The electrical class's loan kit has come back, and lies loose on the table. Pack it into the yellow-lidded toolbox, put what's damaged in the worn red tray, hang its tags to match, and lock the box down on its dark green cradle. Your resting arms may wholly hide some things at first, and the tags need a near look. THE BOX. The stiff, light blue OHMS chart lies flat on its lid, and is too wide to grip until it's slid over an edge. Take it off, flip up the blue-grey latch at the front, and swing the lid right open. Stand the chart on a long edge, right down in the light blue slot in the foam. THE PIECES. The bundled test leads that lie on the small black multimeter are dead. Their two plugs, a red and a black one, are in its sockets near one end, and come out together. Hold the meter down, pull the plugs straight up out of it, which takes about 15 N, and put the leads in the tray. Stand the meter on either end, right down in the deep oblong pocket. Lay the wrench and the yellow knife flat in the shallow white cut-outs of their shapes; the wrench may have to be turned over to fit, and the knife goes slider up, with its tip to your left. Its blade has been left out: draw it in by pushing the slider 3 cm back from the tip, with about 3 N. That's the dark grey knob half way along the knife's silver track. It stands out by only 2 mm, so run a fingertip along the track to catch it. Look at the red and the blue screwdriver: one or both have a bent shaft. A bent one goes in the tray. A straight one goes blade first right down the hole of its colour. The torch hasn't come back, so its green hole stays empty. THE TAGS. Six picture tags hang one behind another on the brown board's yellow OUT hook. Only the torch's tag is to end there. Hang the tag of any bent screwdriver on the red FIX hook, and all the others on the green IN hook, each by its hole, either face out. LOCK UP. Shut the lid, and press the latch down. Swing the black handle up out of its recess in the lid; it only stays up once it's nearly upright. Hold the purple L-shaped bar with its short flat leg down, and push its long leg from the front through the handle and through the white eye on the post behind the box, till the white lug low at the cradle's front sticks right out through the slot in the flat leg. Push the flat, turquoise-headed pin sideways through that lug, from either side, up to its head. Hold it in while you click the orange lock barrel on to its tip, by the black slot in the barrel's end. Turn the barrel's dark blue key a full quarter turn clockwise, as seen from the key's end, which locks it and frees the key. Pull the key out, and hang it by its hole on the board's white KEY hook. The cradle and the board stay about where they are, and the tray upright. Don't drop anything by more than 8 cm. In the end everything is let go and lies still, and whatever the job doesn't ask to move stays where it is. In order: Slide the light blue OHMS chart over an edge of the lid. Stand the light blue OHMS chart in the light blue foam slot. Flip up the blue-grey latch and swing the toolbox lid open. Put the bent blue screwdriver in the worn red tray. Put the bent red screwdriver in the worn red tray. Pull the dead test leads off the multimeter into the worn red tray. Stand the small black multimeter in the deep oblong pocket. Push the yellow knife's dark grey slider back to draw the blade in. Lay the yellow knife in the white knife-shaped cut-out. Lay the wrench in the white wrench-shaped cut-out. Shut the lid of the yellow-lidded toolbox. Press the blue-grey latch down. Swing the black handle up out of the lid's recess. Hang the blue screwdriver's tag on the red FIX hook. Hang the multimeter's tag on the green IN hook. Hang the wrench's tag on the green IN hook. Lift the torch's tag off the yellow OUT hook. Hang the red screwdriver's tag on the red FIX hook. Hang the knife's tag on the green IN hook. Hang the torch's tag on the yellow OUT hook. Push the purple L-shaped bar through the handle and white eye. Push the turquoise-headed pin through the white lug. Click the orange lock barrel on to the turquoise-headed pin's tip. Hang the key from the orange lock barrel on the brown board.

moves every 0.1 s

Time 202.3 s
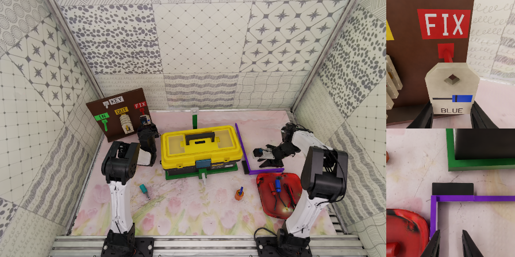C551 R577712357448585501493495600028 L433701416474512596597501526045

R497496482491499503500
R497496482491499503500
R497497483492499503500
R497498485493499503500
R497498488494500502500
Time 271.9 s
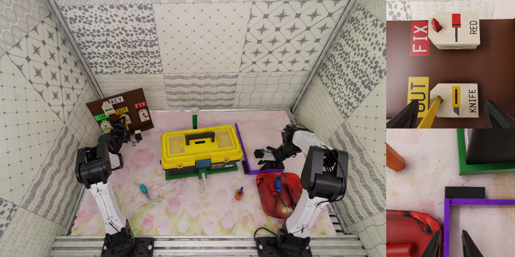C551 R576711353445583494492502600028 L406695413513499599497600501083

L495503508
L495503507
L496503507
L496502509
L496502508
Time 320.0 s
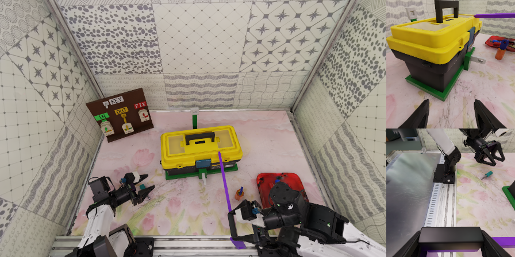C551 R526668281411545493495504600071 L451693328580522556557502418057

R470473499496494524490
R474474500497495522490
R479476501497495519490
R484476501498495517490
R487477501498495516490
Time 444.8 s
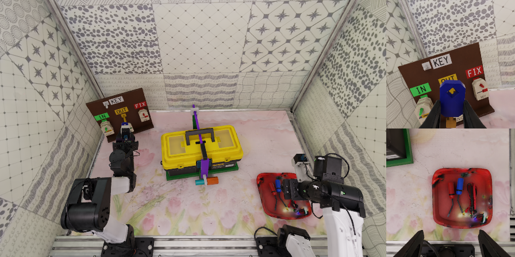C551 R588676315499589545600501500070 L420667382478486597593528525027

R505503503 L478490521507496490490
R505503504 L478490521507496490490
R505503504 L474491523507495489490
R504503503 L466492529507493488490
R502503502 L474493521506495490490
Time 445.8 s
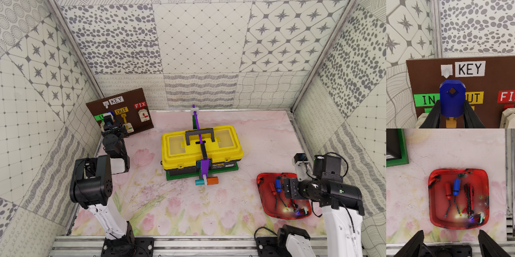C551 R589677316502590544600498499070 L401667398464483592593505538027

L490500514500498496490
L492500514500498497490
L493499514
L493499513
L494499512
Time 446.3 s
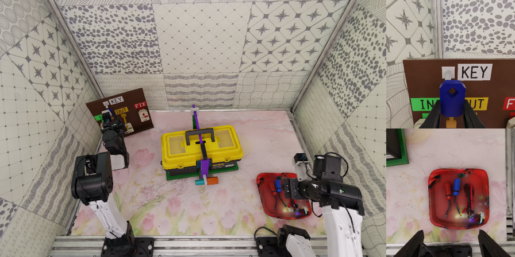C551 R589677316502590544600498499070 L399667402462484591592502538027

L493499512
L493499512
L495499510
L497499507
L498499505
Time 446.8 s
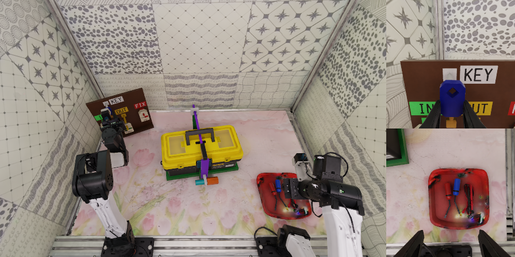C551 R589677316502590544600498499070 L398667404462484591592502539027

L498499504
L498499504
L498499504
L498499504
L499499502
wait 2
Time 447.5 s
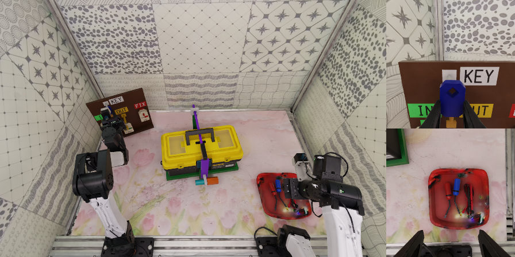C551 R589677316502590544600498499070 L397667405461485591592502539027

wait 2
L498501501
L496503502
L496503502
L497502501
hold
L501497500
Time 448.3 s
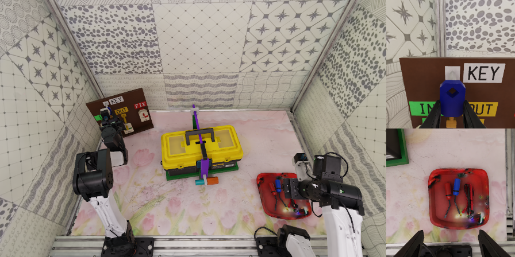C551 R589677316502590544600499499070 L396668406460486591592502540027

L501497500
L501497500
L501497500
L501497500
L501497500
L501498500
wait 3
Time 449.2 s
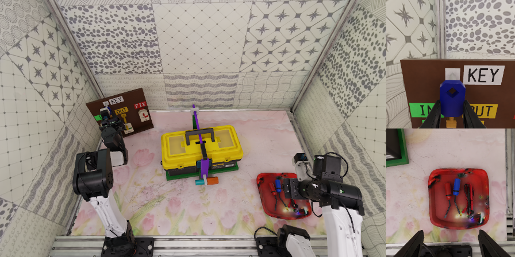C551 R589677316502590544600499499070 L396668406460484591592501540027

hold
L500500502
L499500505
L500500504
L500501503
L500503501
L500503500
L500502500
hold
L500502500
L500502500
L500502500
hold
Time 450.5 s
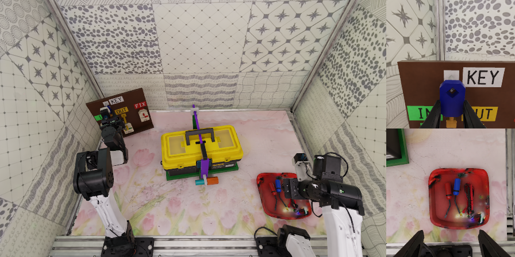C551 R589677316502590544600499499070 L396667407461484591592501540027

L499501503
L497501506
L498500505
L498501504
hold
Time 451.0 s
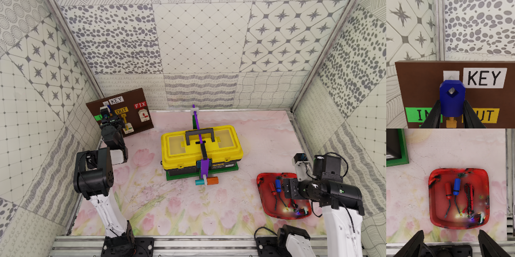C551 R589677316502590544600499499070 L396667408461485591592501540027

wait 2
L498501504
L497501506
L496501507
L497501507
L496501508500501500490
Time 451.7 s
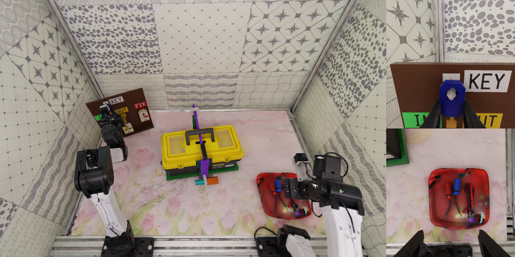C551 R589677316502590544600499499070 L395667411461484591592501540027

L497501508
L498501505
L499501502
hold
hold
L500501500500500500516
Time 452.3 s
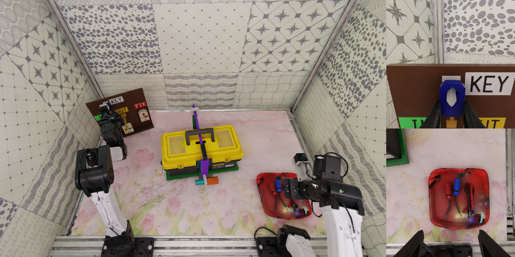C551 R589677316502590544600499499070 L394667412462484591592501539027

L500501501500500500516
L500501500500500500514
L500501500
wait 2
L503501492
L507502483
L513504470
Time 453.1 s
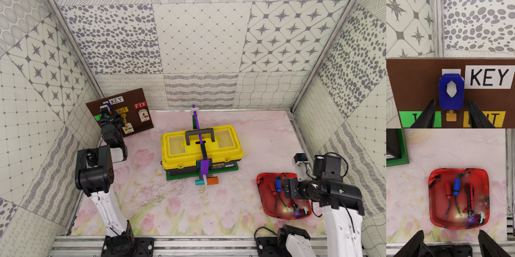C551 R589677316502590544600499499070 L394671410462487591592502539041

L517500461
L514485466505499501500
L513478469508499502528
L512480472507499502528
L511487472505499502515
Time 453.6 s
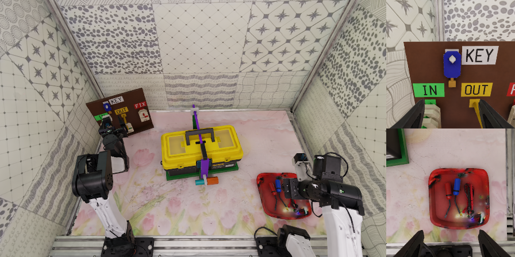C551 R589677316502590544600499499070 L399674399462489592592502538069

L510488475505499502500
L509486480505499502500
L507486482505498501500
L507486484505498501500
L506486484505498502500
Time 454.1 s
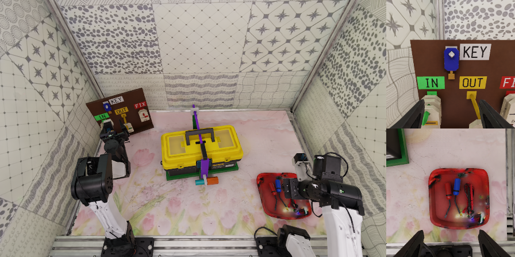C551 R589677316502590544600499499070 L401675394462488592592502538069

L506488484504498502500
L505488483504498502500
L505487484504499502500
L504486487504499502500
L503487490503499502500
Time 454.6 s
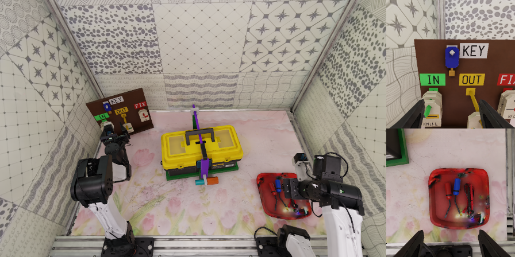C551 R589677316502590544600499499070 L402675391462487592592501538069

L503487492503499502500
L503488492503499501500
L503489492502499501500
L503489492502499501500
L502490494502499502500
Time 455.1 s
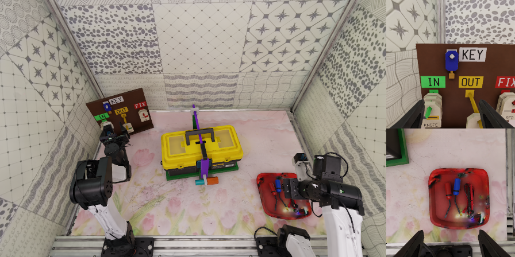C551 R589677316502590544600499499070 L403673390462485591592501538069

L501495497
hold
L500502499
hold
hold
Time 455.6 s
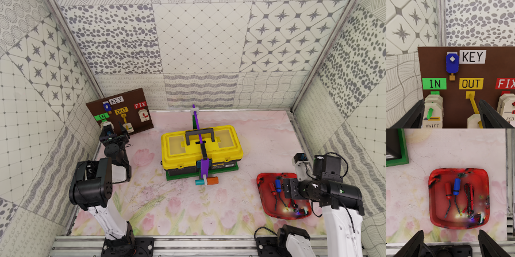C551 R589677316502590544600499499070 L403672389462484591592502539069

hold
hold
hold
hold
hold
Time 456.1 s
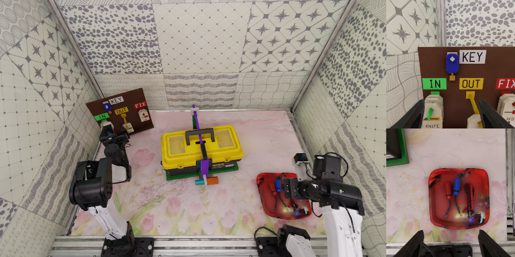C551 R589677316502590544600499499070 L403672389462484591592502539069

hold
hold
hold
hold
hold
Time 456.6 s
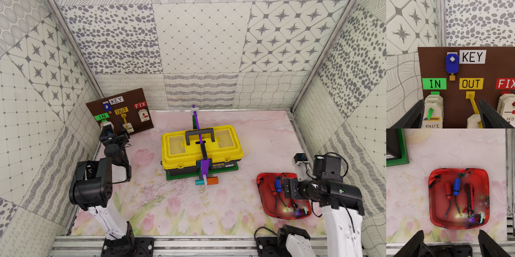C551 R589677316502590544600499499070 L403672389462484591592502539069

done
